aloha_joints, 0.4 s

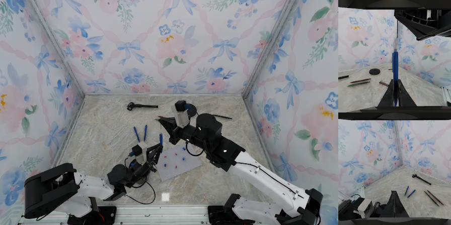R joints 46 64 62 -6 -9 11, 249 -3 374, 55 82 -14, 79 -57 -21, 0. L joints -62 81 15 81 -17 -7, 215 10 239, 69 -68 23, -72 -67 19, 9. Camera -126 -18 888, 63 -1 -78, -1 -100 1
[-1.078, 1.422, 0.261, 1.408, -0.291, -0.114, 0.10, 0.812, 1.116, 1.077, -0.098, -0.160, 0.192, 0.00]

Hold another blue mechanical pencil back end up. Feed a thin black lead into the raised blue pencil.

[-1.078, 1.422, 0.261, 1.408, -0.290, -0.114, 0.00, 0.811, 1.115, 1.044, -0.095, -0.160, 0.192, 0.00]
